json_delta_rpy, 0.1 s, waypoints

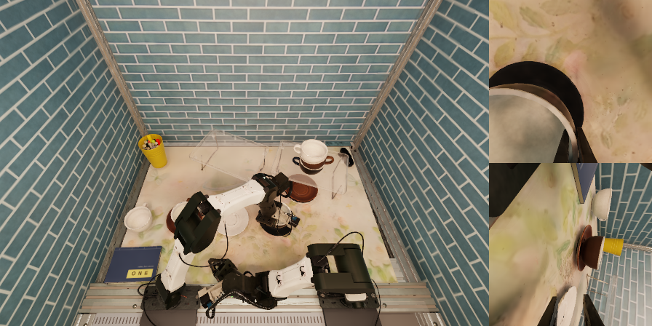R 95 165 74, 57 72 -40, 25 32 91, 27. L 236 -62 84, -15 -27 -95, -86 51 -1, 8. Camera -132 57 892, 65 -1 -76, -1 -100 0

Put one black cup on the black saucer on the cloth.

{"right": {"position": {"x": -0.2, "y": 0.4, "z": 0.5}, "rotation": {"roll": 0.1, "pitch": 0.0, "yaw": 0.1}}, "left": {"position": {"x": 4.8, "y": -1.0, "z": -15.7}, "rotation": {"roll": -0.6, "pitch": -0.1, "yaw": -0.1}, "grip": 0.00}}
